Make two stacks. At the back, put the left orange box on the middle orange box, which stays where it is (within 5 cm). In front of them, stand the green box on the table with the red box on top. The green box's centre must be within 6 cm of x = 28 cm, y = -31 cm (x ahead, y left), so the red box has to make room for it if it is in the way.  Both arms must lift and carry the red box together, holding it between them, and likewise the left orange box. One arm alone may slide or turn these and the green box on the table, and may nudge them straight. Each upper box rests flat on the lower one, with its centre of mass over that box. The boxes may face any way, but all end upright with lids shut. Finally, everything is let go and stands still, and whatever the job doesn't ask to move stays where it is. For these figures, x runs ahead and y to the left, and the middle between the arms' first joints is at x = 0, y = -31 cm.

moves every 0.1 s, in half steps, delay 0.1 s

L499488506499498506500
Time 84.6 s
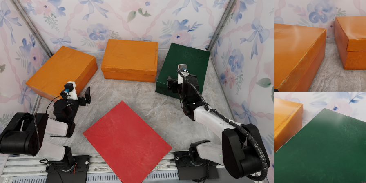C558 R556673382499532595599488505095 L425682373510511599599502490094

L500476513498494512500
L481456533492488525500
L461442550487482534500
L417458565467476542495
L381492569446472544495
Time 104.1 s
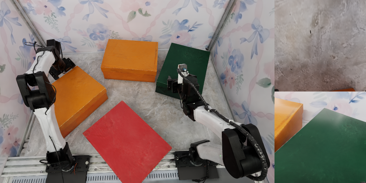C558 R556673382499532595599488505095 L392699410489596526573489568093

L615486443481532484500
L609486446486528488500
L599488448488526492500
L576488449492520494500
L556486457494514495500
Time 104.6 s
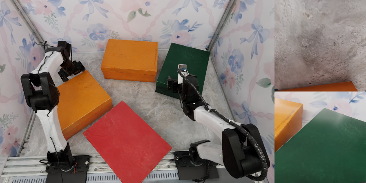C558 R556673382499532595599488505095 L409699403498598520582490557093

L542484463496510495500
L535484467497510496500
L531486471497508496500
L527486474497506496500
L507478499499502497500
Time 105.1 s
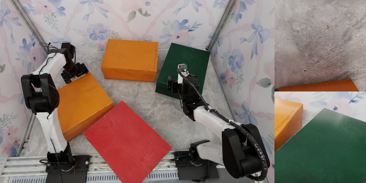C558 R556673382499532595599488505095 L414698400499598520584490553093

L491470522503498499500
R476500503496490500500 L477458518506496497500
R453502507494480499500 L469460504507496490500
R409504511488458498500 L449454464507490483500
R373506515481442497500 L440430446513488480500
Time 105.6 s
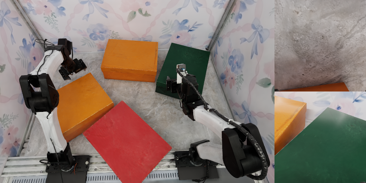C558 R553673382495534594599488510095 L410694404501597524582486555093

R341508515477428497493 L439400421521484473500
R325512511474420498493 L446376413532482469500
R319518501472414497472 L457388396534478461491
R317522493471412499475 L465412385534476457491
R317522484471410499460 L475448374530474450478
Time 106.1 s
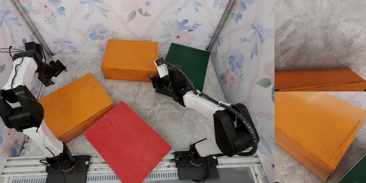C558 R523673388457545578585491552071 L394678386510592538567466566088

R317524479473410500469 L481468371530472446483
R321526472474410502460 L487480369533470445473
R322528466475410505473 L490482371537468447481
R325530459476412508482 L499478371544462451478
R328530454479412510495 L503474373548460455487
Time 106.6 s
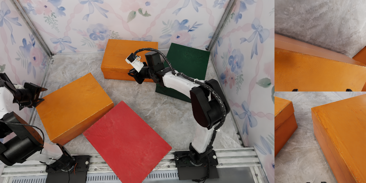C558 R487676390424552539547501589009 L383676356521580556531440574048

R344528449480418512500 L506474379553454458490
R359528445482424513500 L507476386557450460500
R397526447483440511500 L508494410554454461500
R426524451484452510500 L505508430552460464500
R464520457486468506500 L506514463544476471500
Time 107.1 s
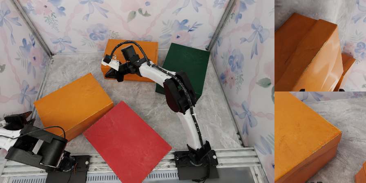C558 R457679387411546500504508600003 L377677328507558581484420558036

R487514469487480502500 L505516482536486478500
R498512474488488501500 L512502499526496489500
R498512481491490500500 L514490507521500495500
R498510486493492501500 L512482508516502499500
R498510487493492501500 L512482508513502500500
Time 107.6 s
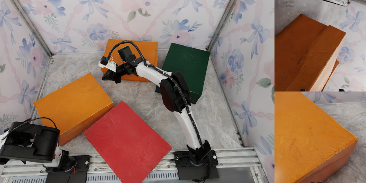C558 R454680384411545491496511599003 L376681323504547588469416545036

R498512487493494501500 L512484508512500499500
R498512487493494501500 L512486506513500498500
R498512487493494501500 L512486506513500498500
R498512487493494501500 L512486506513500498500
R498512487493494501500 L514486507511500497500
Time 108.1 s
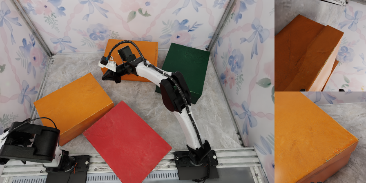C558 R454680384411545491495511599003 L376681324504546589470416545036

R498512487493494501500 L514486507511500497500
R498514490494494499500 L514486507511500497500
R499514493494496499500 L514488507511500497500
R498508495 L514488507511500497500
R500500496 L512488506509500496500
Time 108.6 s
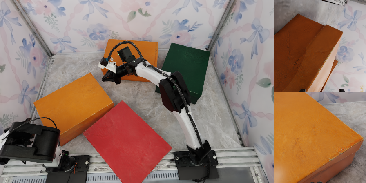C558 R454681383411544488493513599003 L376681324503545589470415544036

L509488505509500496500
L509490505508500497500
L509490505508500497500
L510490503506500497500
L510490503506500497500
L510490503506502497500
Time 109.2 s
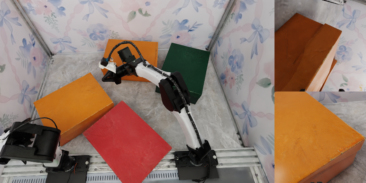C558 R454682382411544487493514599003 L376680324503544590470415543036

L510490503506502497500
L510490503506500497500
L507490504506500497500
L507492504506500497500
L507490504506500497500
R501512498 L507508504506502497500
R504526493502502501500 L505524503506502497500
R504552488 L504552505506504497500
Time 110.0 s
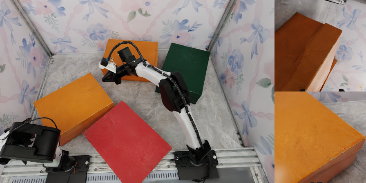C558 R454682382411544487493514599003 L377681324504544590470415543036

R503570486501504498500 L503570506507504499500
R497568489504504502500 L505582507507504504500
R491568495507506504500 L506584510508504506500
R488574496505508503500 L510578512506504510500
R488582496504508502500 L512572515505504512500
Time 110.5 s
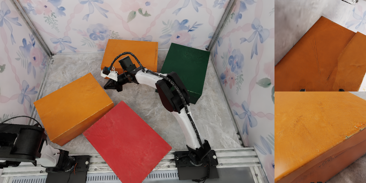C558 R455695378411544486492515599003 L379698324507544590465417543036

R480570492503508499500 L522548523505502512500
R471552487501508498500 L526528527506502510500
R467524476502502501500 L526508525508502502500
R467508465498496504500 L524494519510502494500
R459500436494484508500 L542490515511504479500
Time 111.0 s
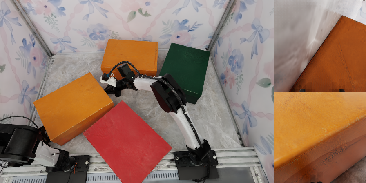C558 R452704376411544488494513599003 L383707327506544590471415543036

R450494409490474511500 L562488512514508469500
R448492401490470511500 L569486511513510466500
R446490391489468512500 L575484512515510463500
R444460395491464518500 L570470512518510462500
R443432396493462521500 L567454514521512464500
R445408397490460524500 L565432513519514463500
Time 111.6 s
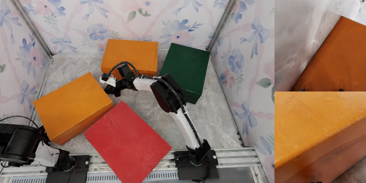C558 R451704376411544489494513599003 L382707327506543590470415543036

R445384397489456526500 L563414513520514461500
R448368396488454528500 L563402513520514461500
R453362399488456528500 L568402513519514458500
R458380399490458524500 L572424513520510456500
R459396400493460523500 L575446512520508456500
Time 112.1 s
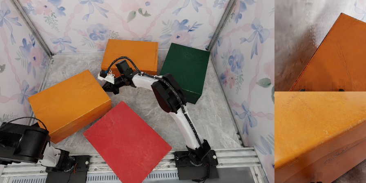C558 R450697376410541484489516598003 L380696327509544589474414545036

R460408403493462523500 L575464512519506456500
R458412399494462524500 L570466514519506458500
R456412398496462525500 L567466514518506460500
R453412399496462525500 L564466515518504460500
R453412399498462526500 L562466514518504460500
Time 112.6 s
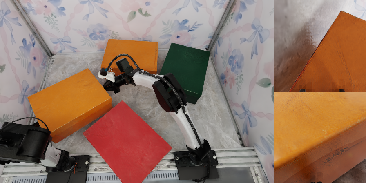C558 R451695376411541482489518598003 L382695327511543589473415545036

R453412399498462526500 L562466514518504460500
R453412399498462526500 L562466514518504460500
R453412399498462526500 L562466514518504460500
R453394399497462528500 L560450515518506460500
R453376399495460527500 L560432515518506460500
R453346399494458529500 L558402514518508460500
R457322401494460529500 L560380515518508460500
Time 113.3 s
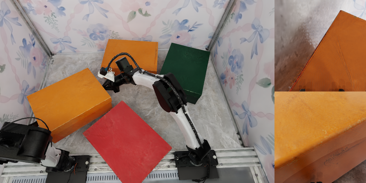C558 R450693376411541481488519597003 L381692327512543589473415545036

R467308404494462529500 L565364522520510461500
R478302408495464527500 L572356531520512461500
R494318420496470525500 L586368547520518461500
R506336427494474524500 L596382559521522459500
R512362430495476522500 L600406563518526460500
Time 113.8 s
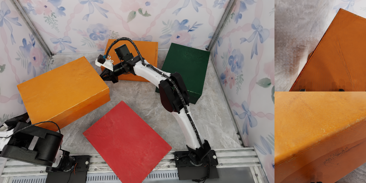C558 R452672379409538481487519597003 L382671331516540590476413543036

R508374428495476522500 L595418565518528462500
R504382428497476523500 L590426569517530466500
R504386428499476524500 L588430573517534468500
R510394433499478524500 L595440581515538472500
R513408437497480523500 L599450587512544472500
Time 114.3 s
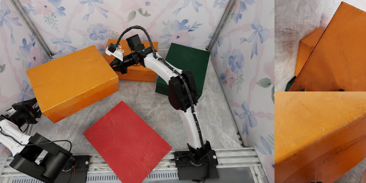C558 R464663388408537491498518598002 L393662344530537588478413544036

R513422439495480522500 L603460592510546476500
R510432442498480521500 L603470592509548478500
R506436445500480522500 L605472593510548480500
R503436447501480523500 L607468594513550484500
R498432452505482525500 L609458595518550487500
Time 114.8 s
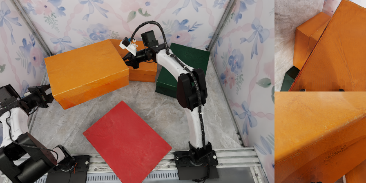C558 R481663397408539502511521597002 L404664363547537580480416551036

R496430455507482526500 L611454594522552489500
R493432458508482524500 L617454592522552489500
R493434462508482524500 L622452590522554489500
R492438464508482524500 L628452587522554489500
R489442465509484522500 L635452583520554488500
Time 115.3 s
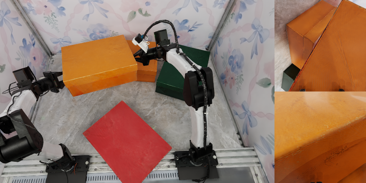C558 R495664406408538514523520595002 L413666383559537572486417554036

R485442468509484522500 L639450579520554488500
R484442469510484521500 L643450576520554488500
R481440472508484520500 L648448575518556487500
R479444476508484520500 L655448571516556486500
R478448477507486517500 L659450567516558486500
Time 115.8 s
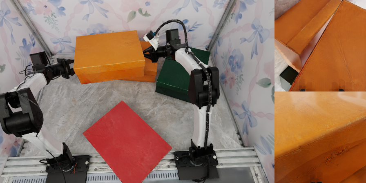C558 R508664414410536525534518592002 L424667404568536564494416554036

R476454481507486517500 L666450559512558486500
R474462484505488516500 L673456554510558485500
R473470491505488516500 L678460547508560484500
R468482492506488514500 L679468537508560484500
R464494495504488513500 L680474526507560483500
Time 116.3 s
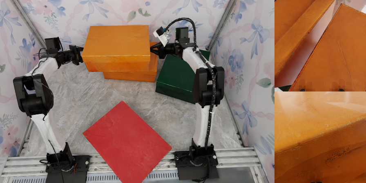C558 R520662421413533536543517589002 L435668425575535557501415552036

R456506493503486511500 L673480506507558483500
R453516491503486511500 L672484490505556482500
R446522488503484511500 L663488472505556482500
R441524483504484509500 L659488463507554481500
R434526479504482509500 L652488455507552481500
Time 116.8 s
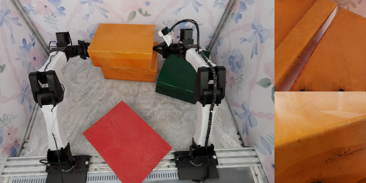C558 R525666425414532540547518586002 L442673437578536552504416554036

R431530476505480507500 L648490449509552482500
R430530475505480507500 L645490447509550482500
R431534473499482506500 L646498445505548482500
R435536473497484505500 L639504446503546481500
R440536473495486504500 L633510447500544482500
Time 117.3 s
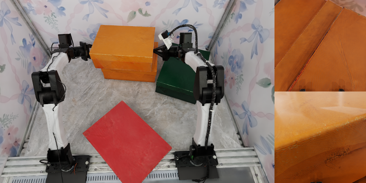C558 R526671426415532541548517586002 L442677439578536551505415553036

R459534483494492503500 L605510462500534487500
R479532493493498501500 L576514474500524491500
R501528503494504499500 L545520487500514496500
R524532510493512496500 L516522499500506500500
R539530507493512496500 L503520499498506499500
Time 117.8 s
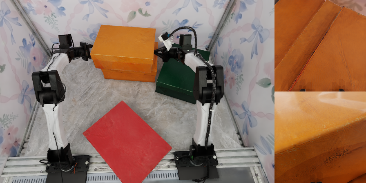C558 R526674426415532542549517586002 L442677439578535551505414551036

R552526504493510496500 L488516501498506499500
R550522469488514489500 L476512472500510500500
R547516436481520484500 L470504441500514500500
R534502378475526474500 L454500388501518503500
R526466347478532464500 L447478351503520504500
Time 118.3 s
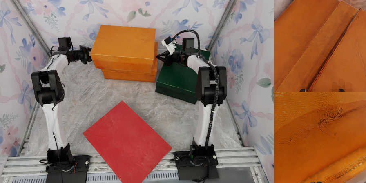C558 R532680420419540543554524580002 L439684434580538547507417556036

R511450323482534457505 L467452321513526505492
R497458314481536454505 L487442308521530504492
R485488307478538455511 L525456299520536501484
R484512309473540457510 L552472299517538502488
R485524312475542458525 L572484301515540501485
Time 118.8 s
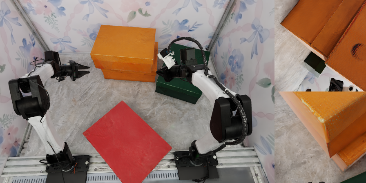C558 R527670382436561547568516571010 L434681398584541536516418555020

R488524316478542459520 L580486303514542503491
R495526315485542463533 L583484304515542501494
R504526318488542467523 L584484303513544500500
R519530320494542472534 L573486311512540499500
R528530328499542475522 L565488322510538498500
